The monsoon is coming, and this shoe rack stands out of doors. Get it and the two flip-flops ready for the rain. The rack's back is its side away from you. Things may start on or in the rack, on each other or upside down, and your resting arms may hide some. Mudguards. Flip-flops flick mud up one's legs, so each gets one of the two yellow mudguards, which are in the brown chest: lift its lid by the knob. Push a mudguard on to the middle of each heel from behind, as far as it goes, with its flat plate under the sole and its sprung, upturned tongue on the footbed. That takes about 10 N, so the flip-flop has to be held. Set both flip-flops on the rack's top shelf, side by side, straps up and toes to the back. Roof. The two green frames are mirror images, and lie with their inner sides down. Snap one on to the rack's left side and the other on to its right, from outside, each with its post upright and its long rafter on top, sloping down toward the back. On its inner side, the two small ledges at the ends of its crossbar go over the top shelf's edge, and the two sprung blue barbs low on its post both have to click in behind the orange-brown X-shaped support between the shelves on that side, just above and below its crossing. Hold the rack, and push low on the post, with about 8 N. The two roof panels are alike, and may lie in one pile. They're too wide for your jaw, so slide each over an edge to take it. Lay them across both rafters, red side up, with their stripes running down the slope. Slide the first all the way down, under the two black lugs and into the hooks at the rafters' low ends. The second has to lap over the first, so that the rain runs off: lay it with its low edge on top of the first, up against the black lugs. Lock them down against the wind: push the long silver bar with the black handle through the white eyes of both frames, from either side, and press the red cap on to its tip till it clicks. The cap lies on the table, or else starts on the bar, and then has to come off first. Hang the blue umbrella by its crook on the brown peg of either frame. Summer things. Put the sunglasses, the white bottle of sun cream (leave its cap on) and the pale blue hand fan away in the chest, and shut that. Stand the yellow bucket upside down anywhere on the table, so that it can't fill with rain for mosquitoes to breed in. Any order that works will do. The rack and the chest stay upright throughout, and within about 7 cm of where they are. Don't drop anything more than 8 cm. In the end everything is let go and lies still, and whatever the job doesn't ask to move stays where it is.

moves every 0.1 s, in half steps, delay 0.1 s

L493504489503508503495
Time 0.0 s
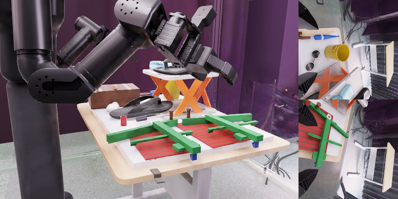C514 R556536434564560548561497421094e445531402 L491537587581557508512496401095e390532532

L488506481505518508495
L481510472509526512489
L478512466510530514491
L476516461511532517487e445478559
L476514461512532515491e449474558
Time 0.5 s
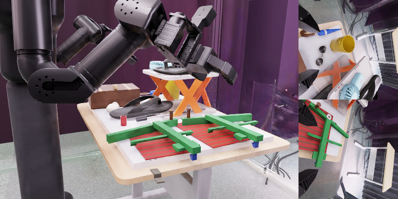C514 R556536434564560548561497421094e445531402 L487539580575565494489503401082e382529540

L473514463512532515489
L474514461511532517492
L475514463512532515488
L476514461512532515491
L474516461511532517488
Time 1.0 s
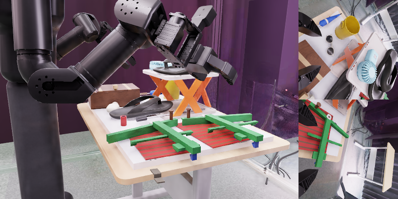C514 R556536434564560548561497421094e445531402 L481543570562576481461510409066e373522553

L476512461512534515491
L475512463510534514488
L473514463509532516491
L475514463511532517489
L478512462512532515493
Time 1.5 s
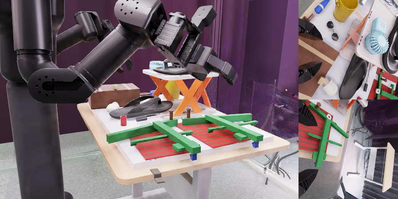C514 R556536434564560548561497421094e445531402 L474546561543586473434510426050e370514563

L477512464512532515495
L475512463512534515500
L477510464512534515500e509456546
L478510466510530512500e513454545
L486506480506518507500
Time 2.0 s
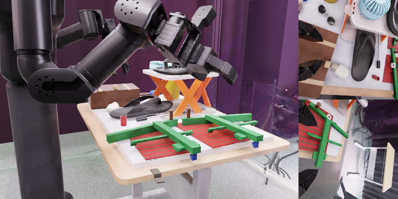C514 R556536434564560548561497421094e445531402 L468549552523593472414506449046e372506573

L488506481504516506500
L488506481505518508500
L489504483505516508500e518472526
L492504486504512506500e514470526
L496500494504508501500
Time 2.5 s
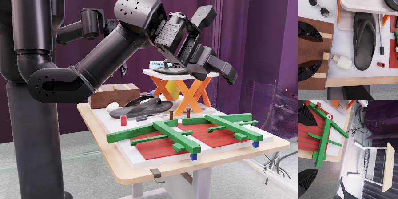C514 R556536434564560548561497421094e445531402 L465550547514595473408502460046e375501578

L495502492503508503500
L493502491503508503500
L493502489503510503500
L493502491503510503500e513480516
L496502492503508503500e515476518
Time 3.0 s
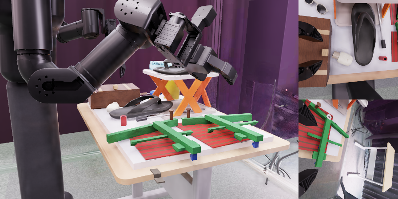C514 R556536434564560548561497421094e445531402 L463551545509596474405500468046e377498580

hold
hold
hold
hold
L499518496
L501532492
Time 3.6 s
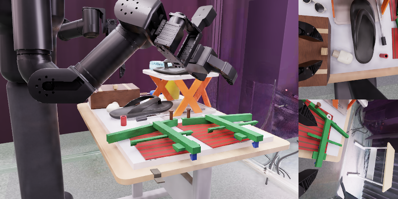C514 R556536434564560548561497421094e445531402 L463552545509597476405501469046e378496581

L500536489
L500520494
L499516496
L501518496
L500520494
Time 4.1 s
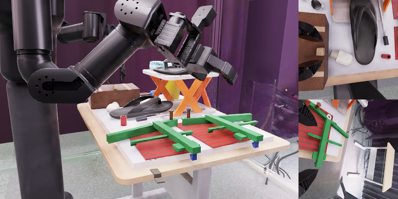C514 R556536434564560548561497421094e445531402 L464558543508597476405500469046e378498580

L499516496e504498501
L499514496e503498503
L500512500
L501514498
L501510498
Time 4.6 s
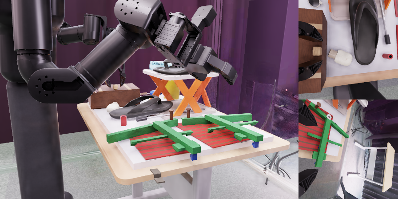C514 R556536434564560548561497421094e445531402 L464561542508597476405500469046e379499580

L499506497500500500494
L501504498500500500494
L501502498499500502488
L500502500500500500488
L502500501500500500488
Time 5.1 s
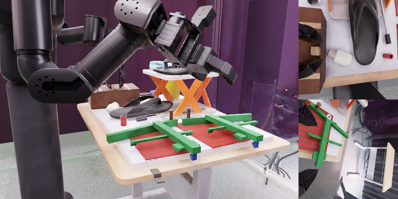C514 R556536434564560548561497421094e445531402 L464562542508597475405500469034e379499580

L500500500500500500488
L500500500500500500488
L500500500500500500488
L500500500500500500488
L500500500500500500488
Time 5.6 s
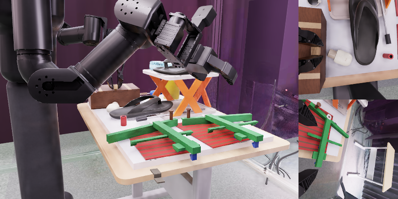C514 R556536434564560548561497421094e445531402 L464562542508597475405500469022e379499580

L500500500500500500494
L502500501500500500494
L502500501500500500494
L500500500500500500504
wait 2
L499472508496500499500
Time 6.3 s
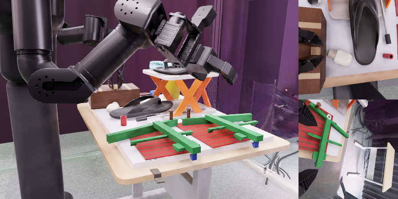C514 R556536434564560548561497421094e445531402 L464562542508597475405500469022e378498580

L496444516494500498500
L493424531493500495500
L490418539493498495500
L485422552493498495500
L484428560492500497500
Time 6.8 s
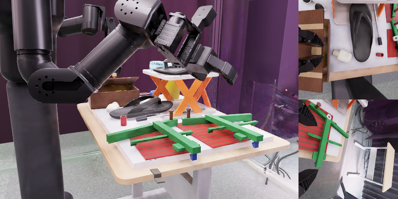C514 R556536434564560548561497421094e445531402 L461544548510594467405500469022e372490584

L480440572492498497500
L477448579492498497500
L477464579494498498500
L479476575492496497500
L482484560494496498500
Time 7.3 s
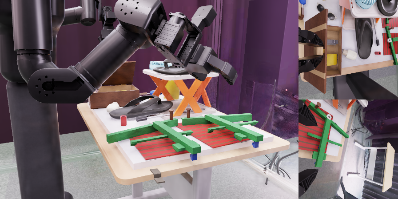C514 R556536434564560548561497421094e445531402 L456532565512591460404500471022e363482584

L482492561494496498500e482488498
L480498565494498498500e485480501
L480500565496498501500
L483506553496496501500
L486510544
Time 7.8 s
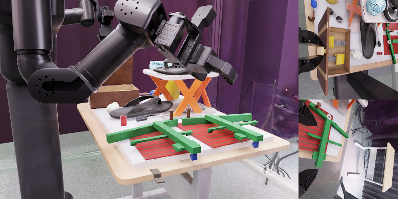C514 R556536434564560548561497421094e445531402 L452530579514588455405500470022e360481583

L489510536498498499500e496480505
L489510530496498501500e497472508
L492508521
L494508517
L495508515
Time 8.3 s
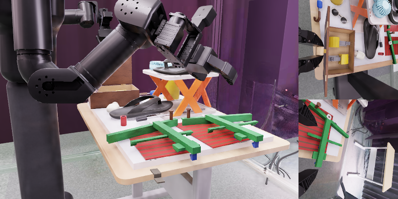C514 R556536434564560548561497421094e445531402 L450531585515587453405500469022e359478584

L494508517
L493508514500500500500e498480506
L493508512e498478506
L493510514499498502500
L493508512
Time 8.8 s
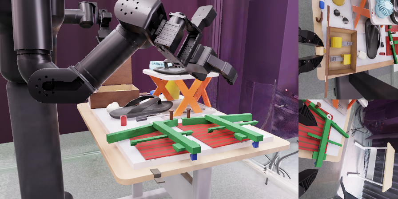C514 R556536434564560548561497421094e445531402 L449532588516587453405500469022e359476585

L495506509499500502518
L497506503500500500518
L498502499500500500514
L500500500500500500506
hold
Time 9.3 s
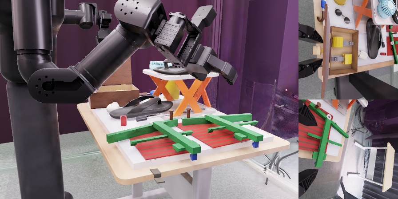C514 R556536434564560548561497421094e445531401 L448533589515587453405500469039e360476585

hold
hold
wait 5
R491504507494492498487 L497474509
R481508517487482495487 L491448518
R472512524482476496474 L509444493499492491526
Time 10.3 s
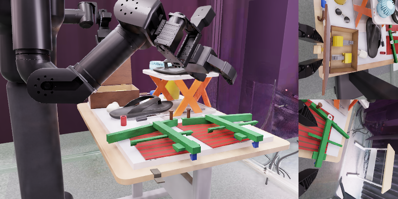C514 R555537436563561549566492425087e445530398 L447528591514587453405499470039e359476584

R469512527481474495480e493486438 L526456458495486483526
R478510520486480497487e498486446 L520472456497492486520e476512485
R480510514488482498480 L523496455498492489508e481504489
R479510518487480495484 L528514446498490489500
R475510521485480495488 L530520436496492488500
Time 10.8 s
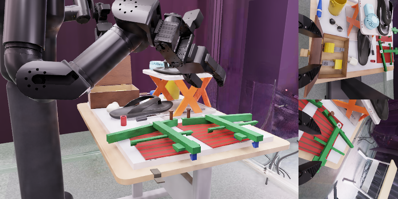C514 R549539441556565552578480441056e444527388 L454523580530583452409510459065e355480581

R484508515490486498495 L520514458496494492500
R484506513490486498483 L521526467498496493500
R481508517487482495484 L530540464499496491500
R478510520487480495488 L532548454496496492500
R483508513490486498495 L520532469498498495500
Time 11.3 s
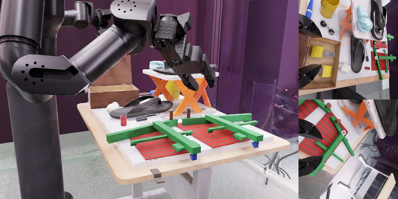C514 R544541445550569553585472456038e444525381 L462531570540578453413517454065e353483579

R484508513490486498500e510486474 L519534471499498497500
R480508518487482495500 L529544466499496496500
R476510519485480495500 L528554457499496496500
R483508513491486497500 L519536473e509516499
R484506513490486498500 L514534467500496500500e510516497
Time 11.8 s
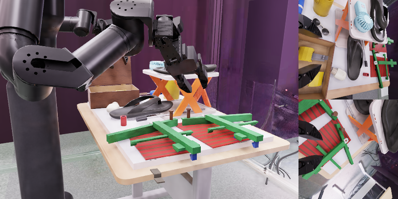C514 R540543449545573552589465471037e446521375 L468542562544577453415519451065e356484580

R481508517486482497500 L522540457503490499500
R478508520487480495500 L518548445504492501500
R484506513491486497500 L510530461
R481508517489482496500 L497530463511498510500
R471510526483474494500 L490542458521494518500
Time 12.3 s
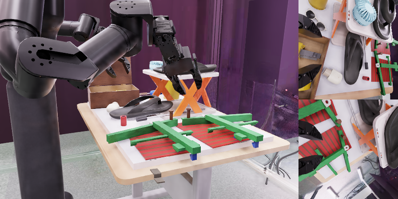C514 R536544453540577550591460489037e450518371 L471552553545581461418519445065e360487581

R478508520487480495500 L491526456515498512500
R477508523487478495500 L482516474519506513500
R471512528481472493500 L470520489527510520500
R466514534479466492500 L464514489526514522500
R465514536479466492500 L465510491526514522500
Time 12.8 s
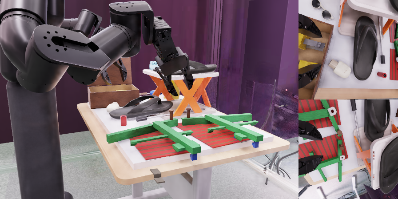C514 R528547460532582547588455518037e456514368 L464559547528594478413514453065e369487584

R467514537480466491500 L463510497528514523500
R467514539482464491500 L464510493523516523500
R468514540484466492500 L463510495523516523500
R470514540484466492500 L462510499526514522500
R467514543486464493500 L467512498523512519500
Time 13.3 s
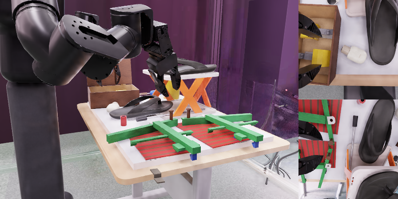C514 R520551470525587542573455551037e465511370 L453562549504600501406504466065e380490585

R470512542488464491500 L473510499517512517500
R471512545488462491500 L485506499509506510500
R472514547490462492500
R473512550493464491500
R473512552492462493500
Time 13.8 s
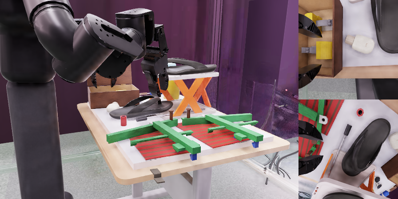C514 R512554482518589541547456576037e472510376 L449564549497600509404499471065e386491585

R474510554496462494500 Le511488506
R478510556498462493500 Le510486508
R475510557500462494500 L502496501
R477510558501462496500
R479510558501462496500
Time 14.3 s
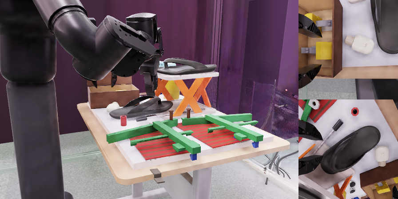C514 R504556496507589544515455588037e480510386 L449564548497600509404500471065e388490586

R481508559501462496500
R478508560501462496500
R482508555502464494500
R490506534501478496500
R492506527499482497500 Le507488505
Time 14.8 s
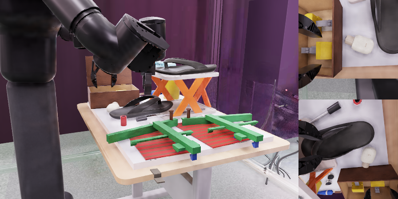C514 R499558510496589546485454587037e487509399 L449563548497600509404500471065e388490586

R487506529501480498500 Le508488507
R488504532501480498500
R494506523500484500500
R496502516500492500500
R497502509501494498500
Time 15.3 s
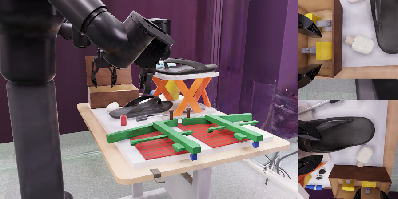C514 R497559516491588546472454584037e490507407 L449563548497600509404500471065e389489586

R493502512501492498500
R495502513500492500500
R495502513500492500500
R496502511500492500500
R495502513501492498500
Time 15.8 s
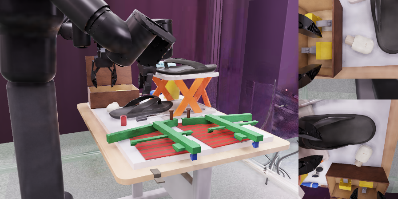C514 R496560519488588545466454582037e491506410 L449563548497600509404500471065e389488587

R497500509
R499500504 Le505490504
Le505490504
hold
hold
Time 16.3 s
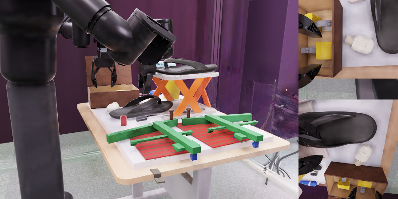C514 R495560520488588545464454581037e491505412 L449563548497600509404500471065e389488587

hold
R497516509 L499516502
R495530515 L499534504
R491534514 L497538503
R493530512 L497532501
R494526511 L499526502502498501500
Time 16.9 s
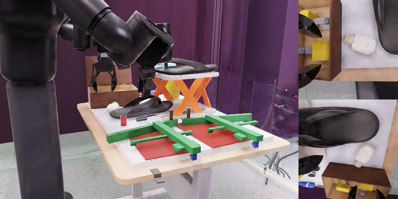C514 R494566523488588545464454581037e490506415 L449570549497600509404500471065e389489586

R496516505 L500516500
R497512503 L499514497
R498512506 L500516500
R496514505501498498500 L498516499
R496514505 L500514500
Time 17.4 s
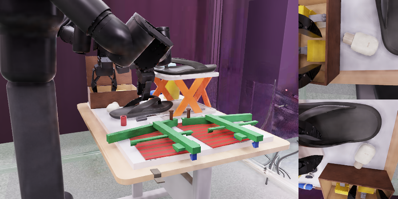C514 R494569525488588546463454581037e490507417 L449574550497599510405500470065e389491585

R496512505 L500514500
R496512505 L500512500
R497510501 L500508500e492514493
R498504499498500499463 L501504498500500500460e494512493
R498502499498500499463 L499504497500498500460
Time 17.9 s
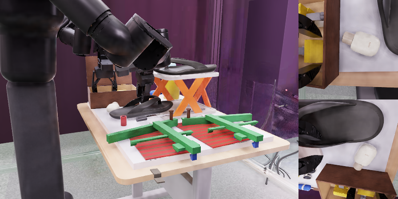C514 R494571526489588545463454581027e489507418 L449576550497599510405500470058e388493584

R497500501500502500473 L501502498500500500460
R500500500500502500490 L498502499499500502460
R501502498499500502490e507492498 L498502499499500502460
R501502498499500502490e507492498 L500502500500500500460
hold
